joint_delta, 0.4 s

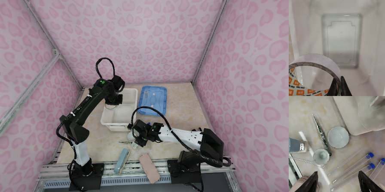R joints 61 77 51 -37 2 -3, 161 -32 108, 25 38 -89, 88 -46 5, 69. L joints -31 112 121 -87 -7 -28, 353 113 228, 24 1 -97, -5 -100 -2, 8. Camera -136 -77 896, 63 0 -77, -4 -100 -3

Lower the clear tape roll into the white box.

R560588520524487535501 L498496511516492509492
